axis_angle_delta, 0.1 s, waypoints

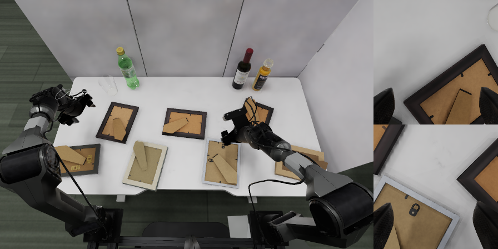R 329 -177 115, 41 14 -90, 38 -93 2, 77. L 399 431 135, 31 2 -95, 71 -67 22, 81. Camera 3 -5 848, 44 2 -90, 3 -100 -1

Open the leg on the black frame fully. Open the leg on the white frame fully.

right position: -4.2 0.6 -2.0; rotation: -0.30 0.49 0.82 4.9; gripper: 8.2
left position: -3.7 2.1 -1.7; rotation: -0.13 0.55 0.83 8.2; gripper: 8.7
